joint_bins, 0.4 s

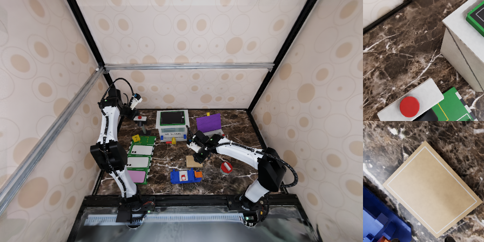R joints 46 95 69 -50 -4 1, 231 -45 98, 11 23 -97, 72 -69 -8, 37. L joints 13 109 115 -67 26 43, 455 332 266, 52 -34 -78, -59 -81 -5, 0. Camera -130 60 887, 64 -1 -76, -1 -100 0

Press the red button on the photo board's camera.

104 111 117 106 132 126 97 128 140 145 127 127 127 0
